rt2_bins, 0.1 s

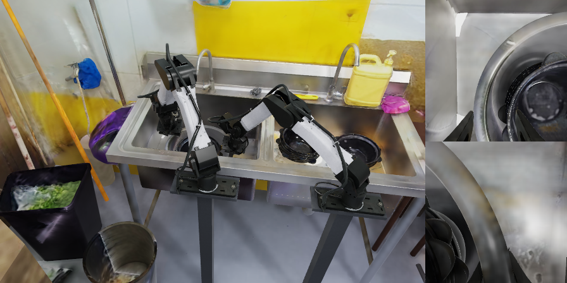R 364 183 94, 41 16 -90, 5 -99 -15, 21. L 360 447 165, 40 -1 -92, 0 -100 1, 46. Camera -698 103 1085, 74 12 -66, 15 -99 0

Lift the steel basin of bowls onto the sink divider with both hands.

0 128 129 128 128 128 128 255 128 128 128 128 128 128 128
